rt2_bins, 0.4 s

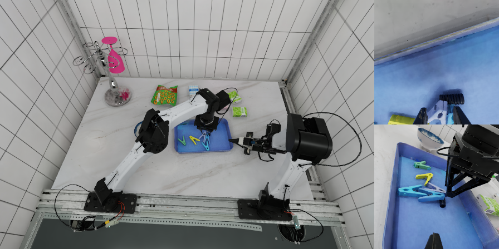R 285 -193 52, 26 95 -18, 88 -15 46, 0. L 346 -75 41, 10 -1 -100, -21 -98 -1, 28. Camera -176 -15 833, 57 3 -82, 5 -100 -1

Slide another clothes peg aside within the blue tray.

0 128 128 128 128 128 128 255 128 128 121 128 128 128 178
